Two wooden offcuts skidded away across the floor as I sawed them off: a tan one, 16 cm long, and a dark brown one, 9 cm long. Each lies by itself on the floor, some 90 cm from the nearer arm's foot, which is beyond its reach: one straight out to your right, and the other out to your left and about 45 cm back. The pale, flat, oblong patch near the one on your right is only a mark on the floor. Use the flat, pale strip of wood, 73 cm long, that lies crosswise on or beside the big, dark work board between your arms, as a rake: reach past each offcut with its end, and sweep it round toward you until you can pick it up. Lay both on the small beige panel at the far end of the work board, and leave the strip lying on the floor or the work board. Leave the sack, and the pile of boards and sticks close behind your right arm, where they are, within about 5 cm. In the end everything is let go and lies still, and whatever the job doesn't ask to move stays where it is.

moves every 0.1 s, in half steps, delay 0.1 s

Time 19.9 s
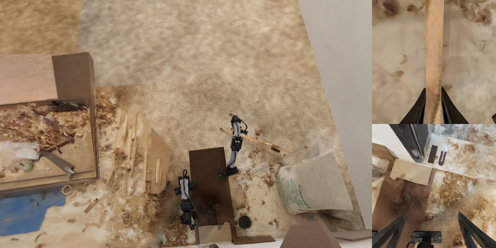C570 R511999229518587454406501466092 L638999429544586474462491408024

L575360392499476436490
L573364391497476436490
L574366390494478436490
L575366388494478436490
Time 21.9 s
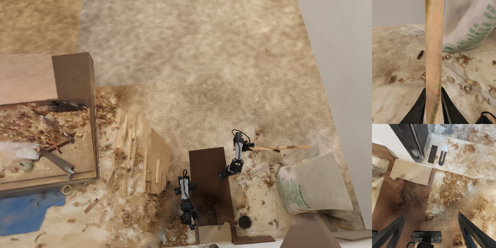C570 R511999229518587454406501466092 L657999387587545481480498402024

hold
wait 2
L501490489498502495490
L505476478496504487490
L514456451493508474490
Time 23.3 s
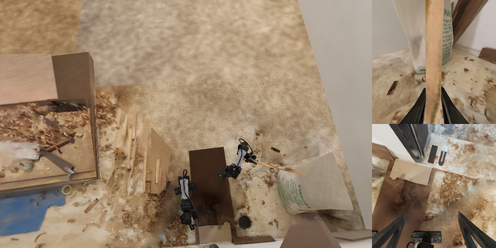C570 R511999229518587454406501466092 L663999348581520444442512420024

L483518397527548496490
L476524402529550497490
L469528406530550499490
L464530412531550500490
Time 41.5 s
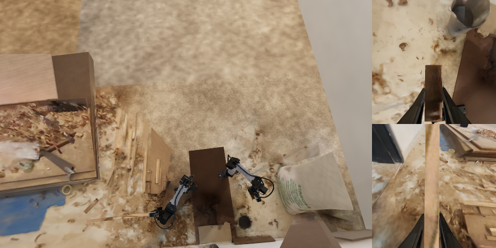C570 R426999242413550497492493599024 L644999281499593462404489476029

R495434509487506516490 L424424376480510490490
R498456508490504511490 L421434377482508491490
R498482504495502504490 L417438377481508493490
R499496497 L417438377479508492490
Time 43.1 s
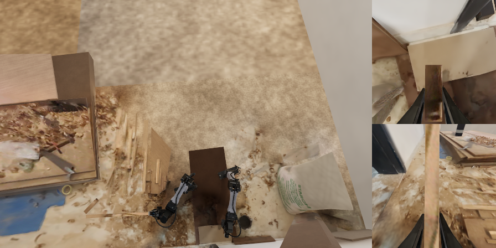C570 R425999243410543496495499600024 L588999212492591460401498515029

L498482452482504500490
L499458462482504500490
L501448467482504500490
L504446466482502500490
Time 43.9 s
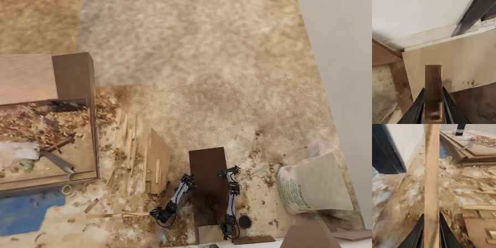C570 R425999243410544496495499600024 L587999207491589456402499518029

L505480491493500501490
L502486496
L500488500
L501490503
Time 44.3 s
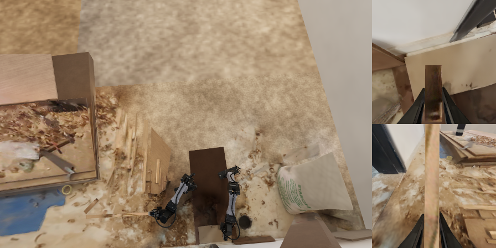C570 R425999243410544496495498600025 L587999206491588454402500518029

L501490503
L501490503
L501490503
L501492503
L501496503
L501502503
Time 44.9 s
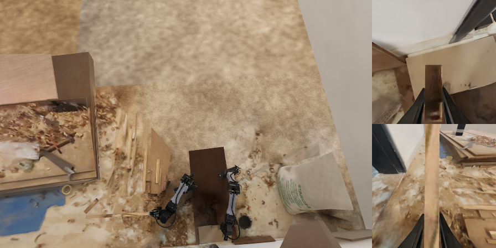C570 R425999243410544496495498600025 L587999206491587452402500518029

L500506504
L501506503
L501506503
L501506503
L501506503
L501506503
L501506503
L501504503
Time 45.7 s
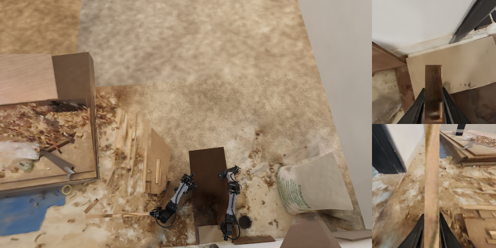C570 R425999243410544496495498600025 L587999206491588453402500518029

hold
hold
hold
R486506515503500495490 L496522498
R473512531504498488490 L494544495
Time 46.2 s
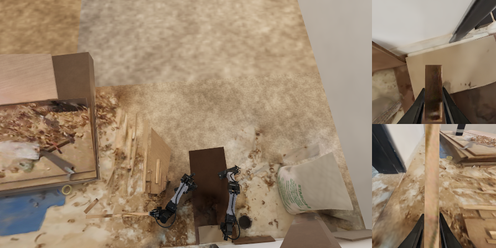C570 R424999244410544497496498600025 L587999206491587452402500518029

R451526556508494479490 L490568497
R440536570510486471490 L487588498
R431544584511480465490 L492588503509500500490
R431550584509472460490 L493584505512500499490
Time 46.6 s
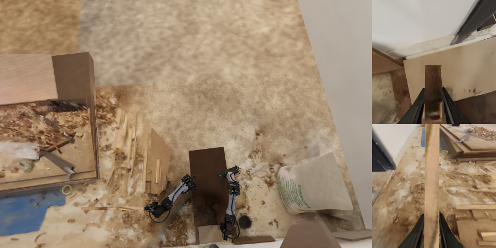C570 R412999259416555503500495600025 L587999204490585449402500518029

R432556580508466457490 L494568508512500499490
R434562576507462459490 L493554505510500498490
R438564574504460462490 L493544505509500500490
R440560575502460465490 L494544504507500499490
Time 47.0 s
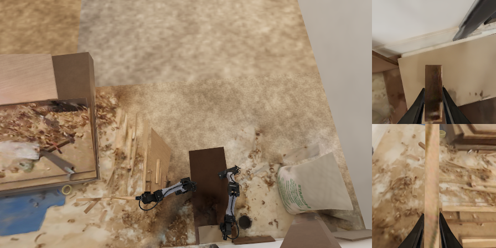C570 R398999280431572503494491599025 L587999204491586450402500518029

R440558577498458468490 L494544504509500500490
R440558577498458470490 L493544505510500498490
R444560579496460473490 L493536505507500499490
R444560579494460477490 L495516502
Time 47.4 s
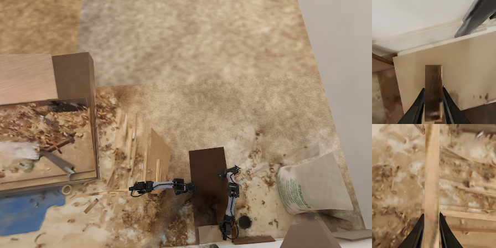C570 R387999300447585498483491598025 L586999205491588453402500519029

R447562583493460478490
R448564586494462481490
R453570579492464485490
R457574575491466487490
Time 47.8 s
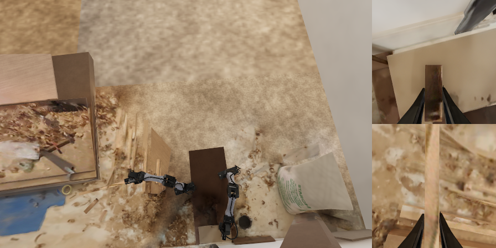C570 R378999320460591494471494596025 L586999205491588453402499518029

R467572557490468488490
R472568542488472492490
R484554510489478495490
R491542487489482495490
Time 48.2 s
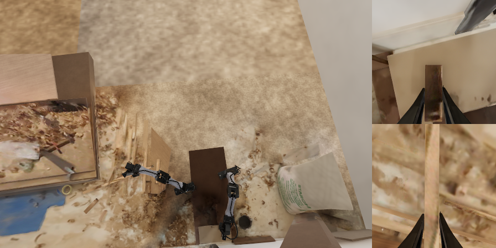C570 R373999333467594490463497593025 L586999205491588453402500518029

R500530473492486494490
R506532471491490491490
R510530471492490489490
R512532472492492489490
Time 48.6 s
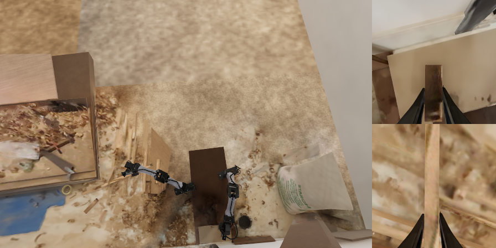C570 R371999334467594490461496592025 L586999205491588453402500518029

R514530473492492489490
R515530474492494489490
R515530474492494489490
R515530474492494489490
R514528476494494490490
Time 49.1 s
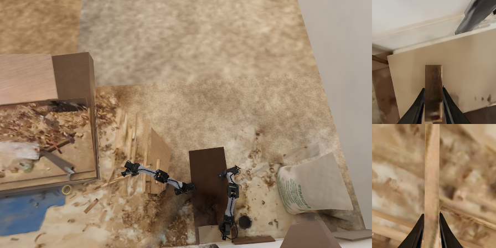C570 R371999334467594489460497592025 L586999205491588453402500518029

R513524480495494493490
R511518483496494494490
R510514485498496495490
R510512489500496496490
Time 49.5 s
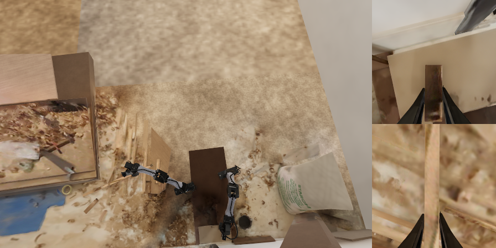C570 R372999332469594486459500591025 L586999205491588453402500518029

R507510495
R504506500
R503502504
R503502504
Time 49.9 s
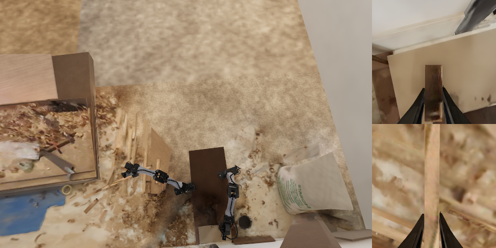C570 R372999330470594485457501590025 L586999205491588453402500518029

hold
hold
hold
R500498504
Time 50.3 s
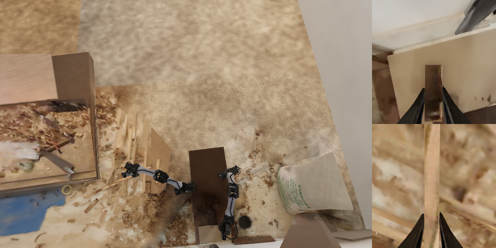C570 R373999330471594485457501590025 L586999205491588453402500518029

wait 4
R492494494501498498490 L500500500500500500524
R485490486502494496490 L500500500500500500525
R476490477504490497490 L500500500500500500520
R471494469504486500490
R471496465502482501490
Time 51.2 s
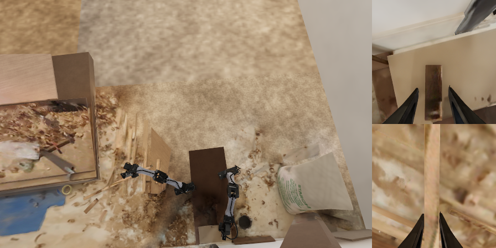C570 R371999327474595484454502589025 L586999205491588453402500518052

R470494467502480501490
R472492468503478504490 L501476503
R474490467502476505490 L502450505
R479488467500472504490 L507416522
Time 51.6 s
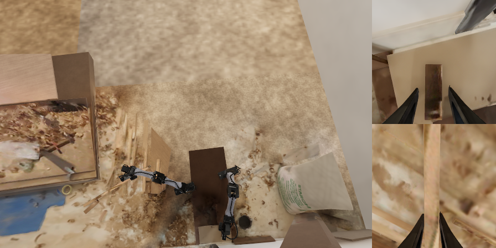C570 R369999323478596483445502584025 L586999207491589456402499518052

R481486468500472504490 L512382533493500501500
R481486470499470506490 L525368569487500503500
R484486469498470508490 L537376608486500502500
R487486469498468508490 L550410644493500501500
